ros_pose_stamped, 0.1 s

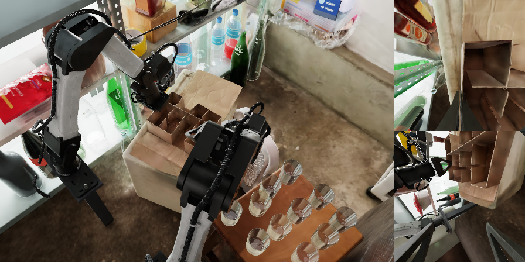R 302 19 164, -20 81 -56, 8 -55 -83, 93. L 358 277 56, 23 6 -97, 23 -97 -1, 2. Camera -32 -327 960, 39 40 -83, 72 -69 0
right_pose: {position: {x: 0.3024, y: 0.0195, z: 0.1640}, orientation: {x: -0.878, y: -0.084, z: 0.069, w: 0.466}}
right_gripper: {position: 0.0933}
left_pose: {position: {x: 0.3580, y: 0.2773, z: 0.0559}, orientation: {x: -0.986, y: -0.117, z: -0.121, w: 0.017}}
left_gripper: {position: 0.0020}

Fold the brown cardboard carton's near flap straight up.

right_pose: {position: {x: 0.3033, y: 0.0225, z: 0.1602}, orientation: {x: -0.866, y: -0.092, z: 0.071, w: 0.486}}
right_gripper: {position: 0.0936}
left_pose: {position: {x: 0.3582, y: 0.2774, z: 0.0560}, orientation: {x: -0.986, y: -0.117, z: -0.121, w: 0.017}}
left_gripper: {position: 0.0000}
